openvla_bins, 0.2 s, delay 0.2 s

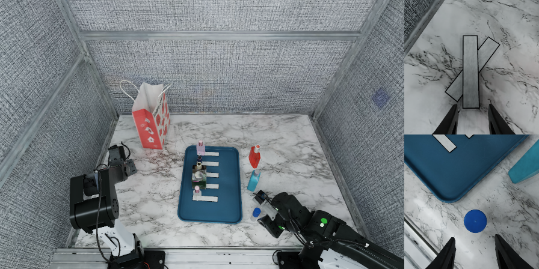R 229 305 783, -36 23 90, 72 -55 43, 47. L -360 161 987, -26 10 96, 88 -38 28, 37. Camera 896, -1 -63 -78

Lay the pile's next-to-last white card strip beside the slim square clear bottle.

128 128 128 128 128 128 128 128 129 129 128 128 128 98
